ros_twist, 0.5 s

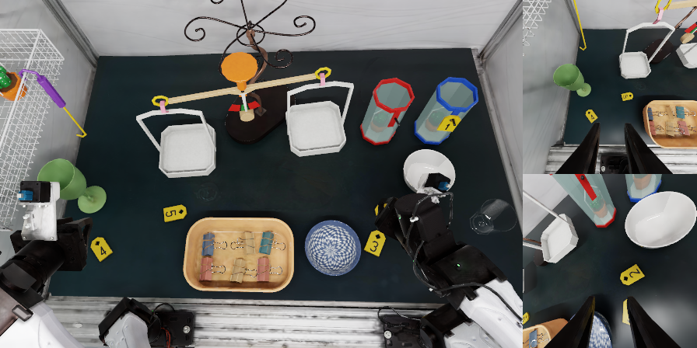R 246 -226 122, 68 6 -73, -33 -87 -38, 40. L 167 366 279, 71 -1 -71, -1 -100 0, 30. Camera 9 0 876, 39 7 -92, 2 -100 -7

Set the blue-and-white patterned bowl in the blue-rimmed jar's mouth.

right_twist: {linear: {x: -0.125, y: 0.072, z: 0.017}, angular: {x: 0.29, y: 0.36, z: -0.10}}
right_gripper: {position: 0.040}
left_twist: {linear: {x: 0.000, y: 0.000, z: 0.000}, angular: {x: 0.00, y: 0.00, z: 0.00}}
left_gripper: {position: 0.030}
